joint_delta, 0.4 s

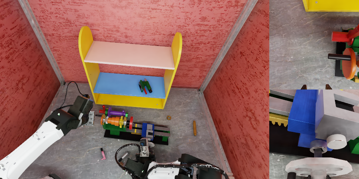R joints 69 94 33 -13 60 54, 225 -123 55, 86 -19 -47, -5 -95 30, 18. L joints -26 75 69 -53 -18 -22, 312 209 222, 58 6 -81, 3 -100 -4, 22. Camera -60 -33 882, 66 0 -75, 4 -100 3

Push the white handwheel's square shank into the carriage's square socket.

R473505495555495476482 L500500500500500500501
